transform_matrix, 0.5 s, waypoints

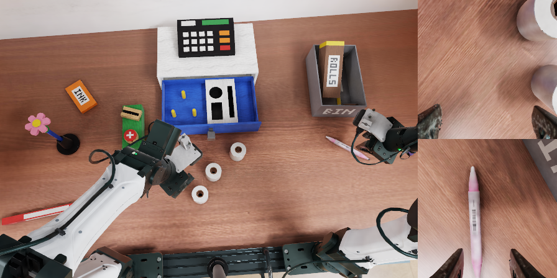R 281 -408 69, 28 21 -94, 79 -61 10, 35. L 227 103 66, 12 -24 -96, -77 -63 6, 66. Camera 72 30 786, 32 -2 -95, -7 -100 0
right matrix: 0.545 0.789 0.283 0.281 0.768 -0.606 0.209 -0.408 0.337 0.103 -0.936 0.069; gripper: 0.035
left matrix: 0.624 -0.771 0.125 0.227 -0.736 -0.634 -0.237 0.103 0.262 0.056 -0.964 0.066; gripper: 0.066

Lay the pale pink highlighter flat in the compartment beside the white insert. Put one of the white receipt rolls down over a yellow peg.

right matrix: 0.533 0.789 0.305 0.280 0.761 -0.604 0.235 -0.405 0.370 0.106 -0.923 0.075; gripper: 0.034
left matrix: 0.710 -0.614 0.345 0.273 -0.543 -0.789 -0.287 -0.047 0.449 0.017 -0.893 0.098; gripper: 0.072
